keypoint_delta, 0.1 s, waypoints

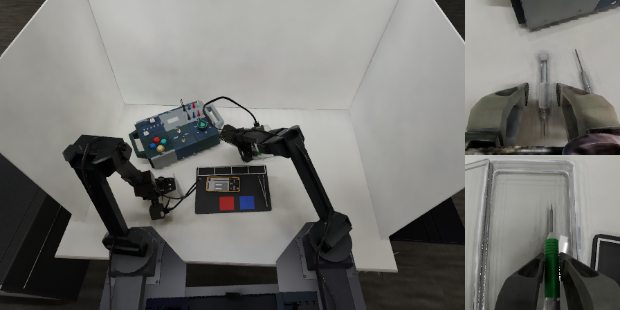R 99 933 625, 58 81 10, 18 -1 -98, 13. L -288 927 465, -9 86 50, 99 0 17, 34. Camera 961, 0 84 55, 100 0 0

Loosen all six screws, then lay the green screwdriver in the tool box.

R498499499500502489496502514 L500499501504501500495500499
